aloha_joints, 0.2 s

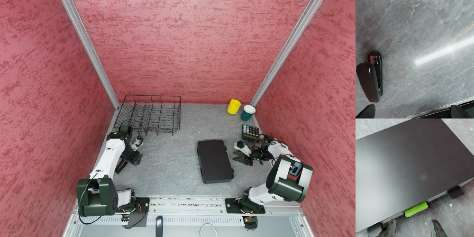R joints -26 87 51 -64 -48 -99, 241 -286 99, 21 71 -67, 94 -35 -7, 39. L joints 3 75 57 -71 1 28, 207 313 114, 1 -1 -100, -42 -91 0, 80. Camera -113 58 898, 62 0 -78, 1 -100 1
[0.051, 1.305, 0.997, -1.244, 0.018, 0.486, 0.80, -0.460, 1.518, 0.892, -1.119, -0.832, -1.728, 0.39]

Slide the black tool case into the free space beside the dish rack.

[0.051, 1.305, 0.997, -1.244, 0.018, 0.486, 0.80, -0.463, 1.449, 0.900, -1.206, -0.652, -1.532, 0.80]
